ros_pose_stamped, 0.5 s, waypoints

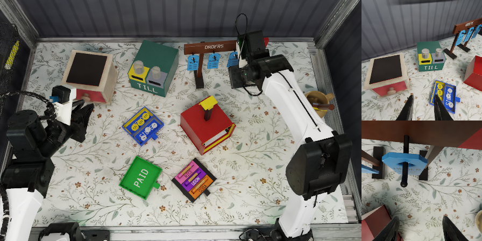R 481 -212 168, 48 -5 -87, 13 -98 12, 54. L 336 247 254, 84 -40 -36, -42 -91 1, 24. Camera 1 2 928, 40 -1 -92, -1 -100 1
right_pose: {position: {x: 0.4810, y: -0.2121, z: 0.1685}, orientation: {x: 0.965, y: 0.076, z: 0.246, w: 0.043}}
right_gripper: {position: 0.0538}
left_pose: {position: {x: 0.3363, y: 0.2469, z: 0.2542}, orientation: {x: 0.807, y: -0.174, z: 0.550, w: 0.127}}
left_gripper: {position: 0.0235}

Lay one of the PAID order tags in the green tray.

right_pose: {position: {x: 0.5048, y: -0.1929, z: 0.1820}, orientation: {x: 0.957, y: 0.055, z: 0.284, w: -0.003}}
right_gripper: {position: 0.0541}
left_gripper: {position: 0.0240}
